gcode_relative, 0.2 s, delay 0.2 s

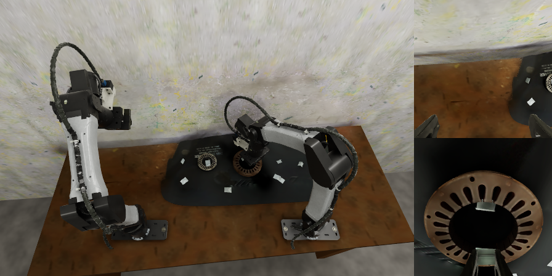R 262 -123 41, 0 0 -100, 62 -78 0, 20. L 270 358 310, 47 2 -88, 1 -100 -1, 93. Camera -200 49 929, 55 1 -84, 0 -100 -2

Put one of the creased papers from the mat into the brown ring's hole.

T1 G91 G1 X-0.2 Y0.5 Z-10.1 A0.0 B0.0 C0.0 S18.1
